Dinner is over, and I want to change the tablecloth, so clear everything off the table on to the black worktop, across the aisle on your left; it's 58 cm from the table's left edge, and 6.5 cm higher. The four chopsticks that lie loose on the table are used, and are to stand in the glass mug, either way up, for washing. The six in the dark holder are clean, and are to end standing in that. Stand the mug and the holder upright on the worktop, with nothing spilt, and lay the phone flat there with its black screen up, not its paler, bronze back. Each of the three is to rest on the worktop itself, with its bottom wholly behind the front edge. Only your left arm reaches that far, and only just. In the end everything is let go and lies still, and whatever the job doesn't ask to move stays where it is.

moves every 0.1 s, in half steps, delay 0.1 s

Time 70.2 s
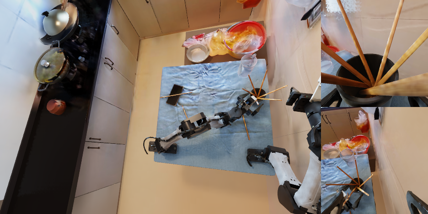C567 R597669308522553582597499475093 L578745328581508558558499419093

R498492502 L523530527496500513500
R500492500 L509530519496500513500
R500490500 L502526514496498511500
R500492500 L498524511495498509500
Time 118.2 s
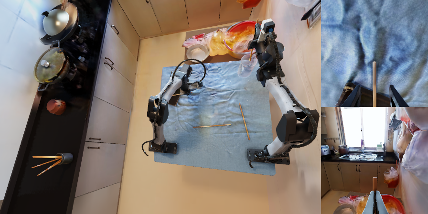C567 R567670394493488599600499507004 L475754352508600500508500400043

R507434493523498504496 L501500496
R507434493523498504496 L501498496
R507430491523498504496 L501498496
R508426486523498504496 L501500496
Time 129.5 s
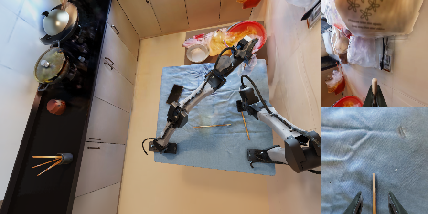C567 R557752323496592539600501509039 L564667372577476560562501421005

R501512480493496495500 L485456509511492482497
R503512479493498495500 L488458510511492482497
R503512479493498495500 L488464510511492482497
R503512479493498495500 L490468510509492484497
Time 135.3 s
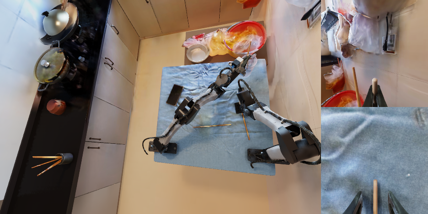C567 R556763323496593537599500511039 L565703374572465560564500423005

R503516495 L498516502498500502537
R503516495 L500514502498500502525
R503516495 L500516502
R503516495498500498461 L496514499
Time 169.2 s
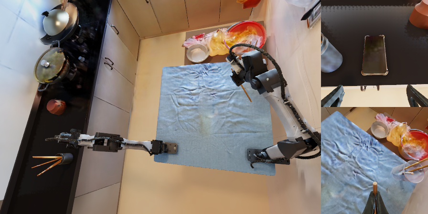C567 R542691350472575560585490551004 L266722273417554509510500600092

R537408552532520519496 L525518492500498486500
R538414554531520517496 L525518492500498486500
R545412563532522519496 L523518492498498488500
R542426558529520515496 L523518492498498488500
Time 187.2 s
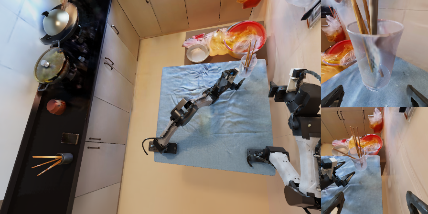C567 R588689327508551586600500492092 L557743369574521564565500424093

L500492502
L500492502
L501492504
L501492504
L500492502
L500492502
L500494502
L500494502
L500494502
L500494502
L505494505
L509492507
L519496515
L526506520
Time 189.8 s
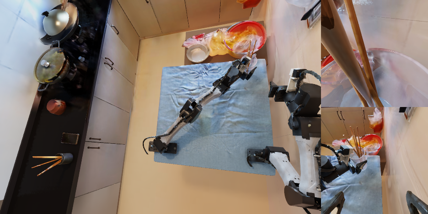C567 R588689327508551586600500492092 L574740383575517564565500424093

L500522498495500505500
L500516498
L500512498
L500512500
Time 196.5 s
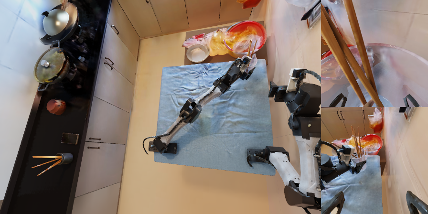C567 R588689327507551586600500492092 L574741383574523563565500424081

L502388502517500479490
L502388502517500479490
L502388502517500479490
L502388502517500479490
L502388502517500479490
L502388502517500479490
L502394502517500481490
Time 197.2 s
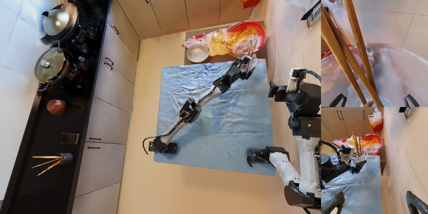C567 R588689327507551586600500492092 L574739383574522563565500424081

L502412502513500484490
L502442502512500486490
L502474502507500491490
L502496502505500493490
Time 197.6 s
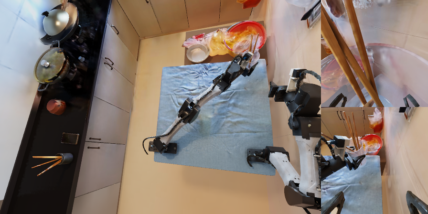C567 R588689327507551586600500492092 L574727383575515564565500424081

hold
hold
hold
L502498502503500495490
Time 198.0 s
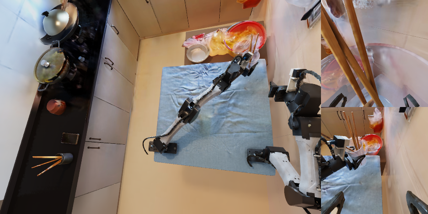C567 R588689327507551586600500492092 L574728383575515564565500424081

hold
hold
L502504502
L502504502
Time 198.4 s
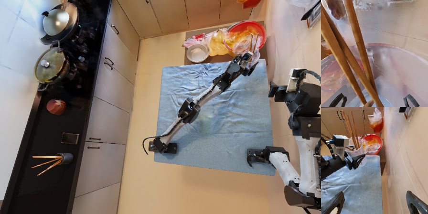C567 R588689327507551586600500492092 L574727383575513564565500424081

L495504509502498498490
L478504528502494498490
L451500559502488498490
L417500593500480500490
L367498636500470500490
L319492673500462500490
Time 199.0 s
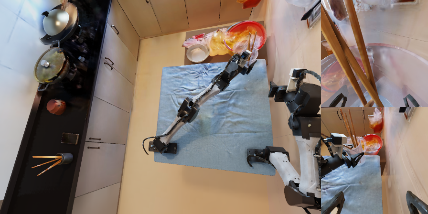C567 R588689327507551586600500492092 L568726390573512567568500426081

L276488695500454500490
L331488638500464500490
L315482631500464500490
L289476629498460500490
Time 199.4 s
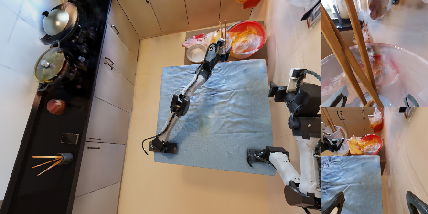C567 R588689327507551586600500492092 L532726420554512583584500445081

L244468631498458500490
L305468594498468500490
L244460605500458500490
L190456600500450500490
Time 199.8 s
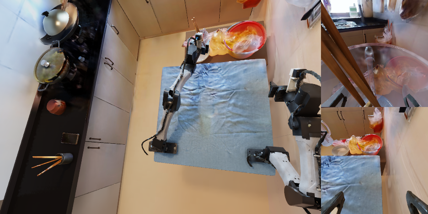C567 R588689327507551586600500492092 L498725437538513592593500462081

L272462565500462500490
L228460557498456500490
L174460542498448500490
L262468522498462500490
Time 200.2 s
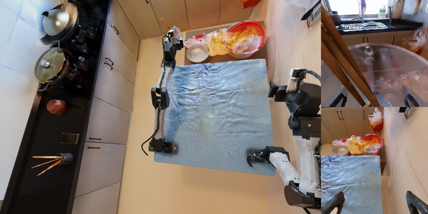C567 R588689327507551586600500492092 L453722449514513598599500486081

L211462505498456500490
L155456478498446500490
L246458476500460500490
L203452447500452500490
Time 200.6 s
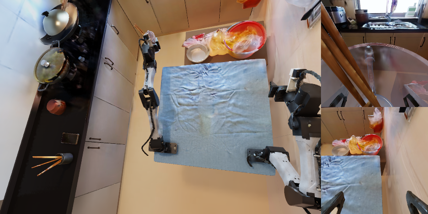C567 R588689327507551586600500492093 L404720448489514598599499511081

L304458458500468500490
L258454428500462500490
L207448386500452500490
L277450406502464502490
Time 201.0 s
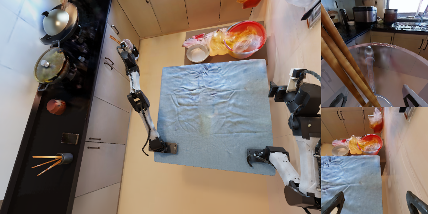C567 R588689327507551586600500492093 L365719439469516594595499531081

L225444362502452502490
L310452397502464502490
L287456360500460502490
L260456318500452500490
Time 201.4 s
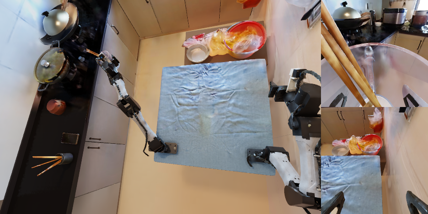C567 R588689327507551586600500492093 L322714418446514583584500554081

L328460359500466500490
L302458317500458500490
L292456278500452500490
L354462336498464500490
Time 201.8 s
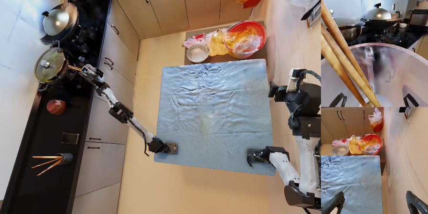C567 R588689327507551586600500492093 L290712391430515570571499571081

L354460312498462500490
L359458291500460500490
L365456269500458500490
L376454260500458500490
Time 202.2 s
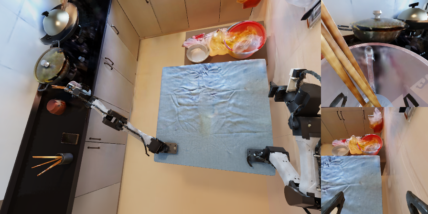C567 R588689327507551586600500492093 L266710359417516553554499584081

L392454261500458500490
L417456287500464502490
L445460335500472502490
L468464386500480500490
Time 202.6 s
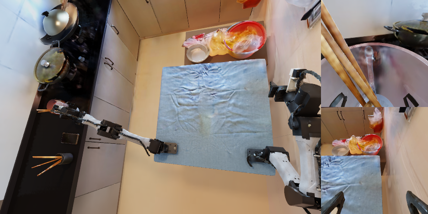C567 R588689327507551586600500492093 L248706318406515532532500595081

L488474443500490500490
L502482486
L504482501
L505482503
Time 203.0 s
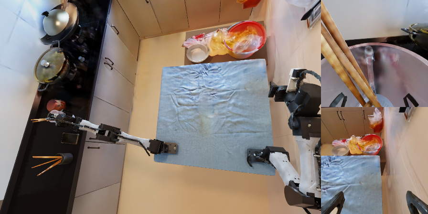C567 R588689327507551586600500492093 L246706312405515528528500596081

L504482501
L504480501
L504480499
L504480499
L504480499
L504480499
L504486501
L504492499
L504510499500500498490
L504528499
L502546502499500496490
L500556500
L500556502500500498490
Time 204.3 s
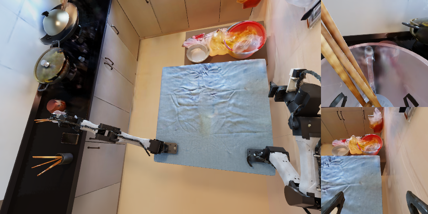C567 R588689327507551586600500492093 L247713311406519528528500596081

L500550502
L498540502500500502490
L498534502500500502490
L496530503
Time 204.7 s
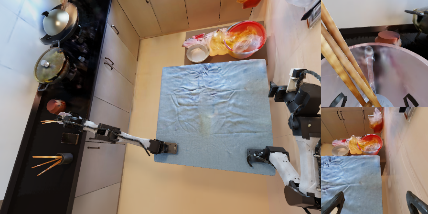C567 R588689327507551586600500492093 L247721311406521528528500596081

L496536503500500500490
L496536503
L496542503
L496550503
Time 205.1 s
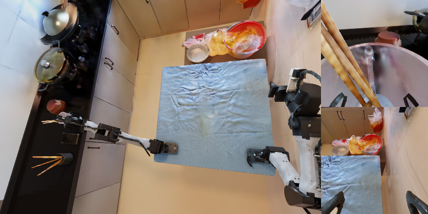C567 R588689327507551586600500492093 L247721311406519528528500596081

L498556502497500494490
L498556502497500492490
L496558503497500492490
L496560503497500492490
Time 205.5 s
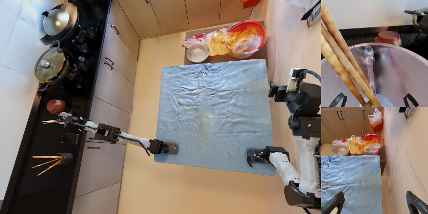C567 R588689327507551586600500492093 L247722311406519528528500596081

L496562503497500492490
L496564503497500492490
L496566503496500490490
L496566503496500490490
L496566503496500490490
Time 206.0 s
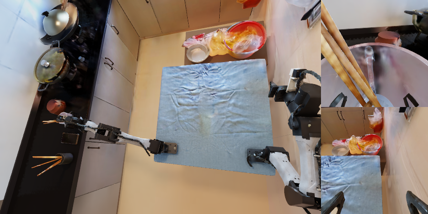C567 R588689327507551586600500492093 L247722311406519528528500596081

L496566503496500490490
L496566503496500490490
L496566503496500490490
L496564503496500490490
L498560502496500490490
L498544500497500492490
L500542500496500490490
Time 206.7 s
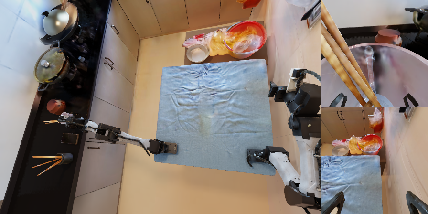C567 R588689327507551586600500492093 L247725311406519528528500596081

L500542500499500492490
L500542500499500492490
L500542500498500490490
L500542500496500490490
L500542500496500490490
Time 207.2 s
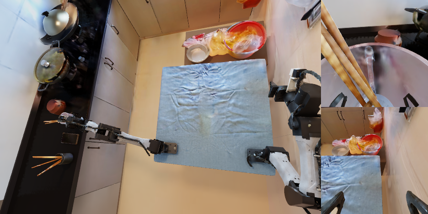C567 R588689327507551586600500492093 L247725311406519528528500596081

L500542500496500490490
L500542500496500490490
L500542500496500490490
L500540500498500490490
L500540500498500490490
L502540500498500490490
L502540498496500490490
L502540500496500490490
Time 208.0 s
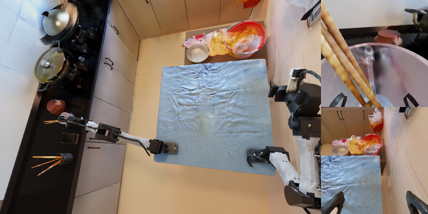C567 R588689327507551586600500492093 L247725312406518528528500596081

L502540500496500490490
L502540500496500490490
L502540500496500490490
L502540498496500489514
L502540498496500489514
L502540500496500489513
L504550497495500485500
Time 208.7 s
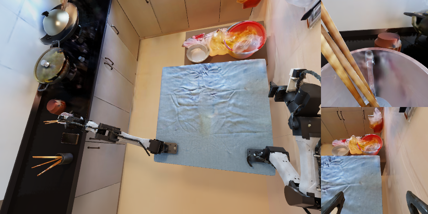C567 R588689327507551586600500492093 L246722312405514528528500596092

L504560497495500481500
L506566497494500479500
L510566496494500477500
L513566496494500477500
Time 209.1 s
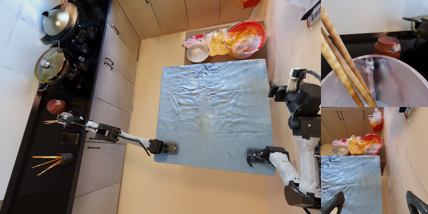C567 R588689327507551586600500492093 L246721312405512528528500596092

L527562491492500475500
L538558487492500475500
L554538483492500477500
L562500481495500485500
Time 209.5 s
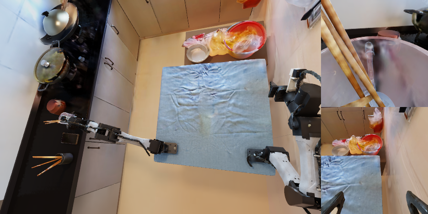C567 R588689327507551586600500492093 L250729311406518528528500596092

L567474478496500489500
L569468478498500490500
L575476477496500490500
L577492477496500487500
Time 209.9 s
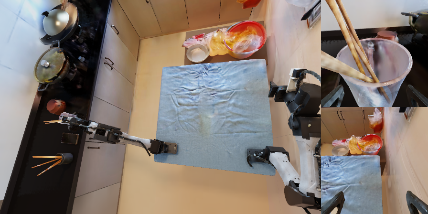C567 R588689327507551586600500492093 L259720308405515528528500596092

L575492477495500485500
L571484478495500483500
L564474481495500483500
L556472482495500483500
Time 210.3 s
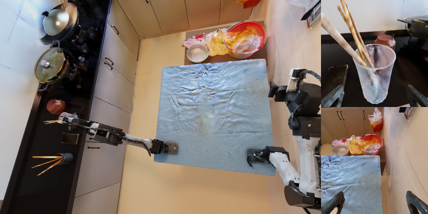C567 R588689327507551586600500492093 L268711305405513528528500596092

L544496486494500479500
L534530488491500473500
L527564491491500469500
L521580492490500465500
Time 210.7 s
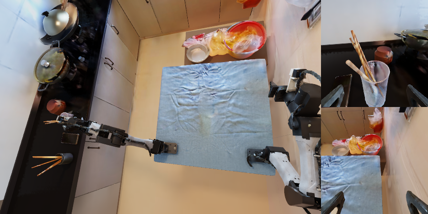C567 R588689327507551586600500492093 L272699304404507528529500596093

L519580493490500467500
L519572495491500469500
L517568495491500471500
L517568493491500471500
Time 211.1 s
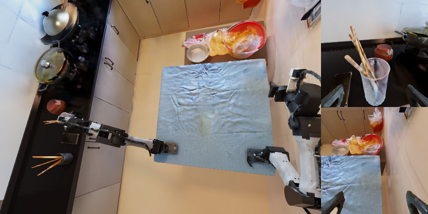C567 R588689327507551586600500492093 L272701304405510528529500596093

L517568493491500471500
L517566493491500471500
L517566493491500471500
L517566493491500471500
L517566493491500473500
L517564495491500473500
L517560493491500473500
L515554495494500475500
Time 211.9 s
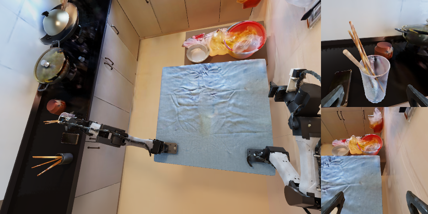C567 R588689327507551586600500492093 L272703304405512528529500596093

L515550495494500477500
L515548495494500479500
L515548495494500479500
L515548495492500479500
L515546495492500479500
L515546495494500479500
L515546495494500479500
L515546495494500479500
L515546495494500479500
L515546495494500479500
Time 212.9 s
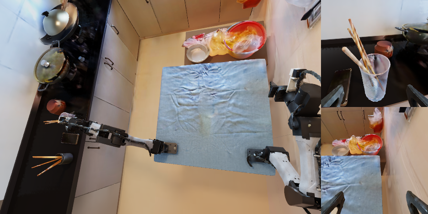C567 R588689327507551586600500492093 L272704304405513528529500596093

L513542496495500481500
L510536496495500483500
L508528497496500487500
L506524497496500489500
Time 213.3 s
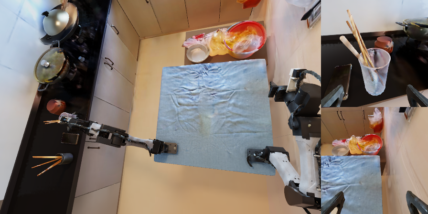C567 R588689327507551586600500492093 L274707304406518528528500596093

L504520499496500490500
L504518497497500492500
L504518497497500492500
L504516497499500492500
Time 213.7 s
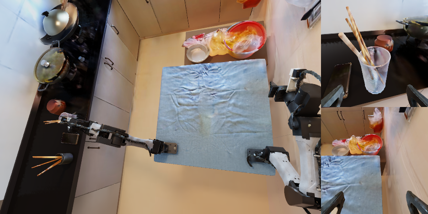C567 R588689327507551586600500492093 L274707304406519528528500596093

L504516499499500492500
L504516499499500492500
L504516497497500492500
L504516497497500492500
L504516497497500492500
L504516499499500492500
L504516497499500492500
L504514497499500494500
L504512497
L502512500
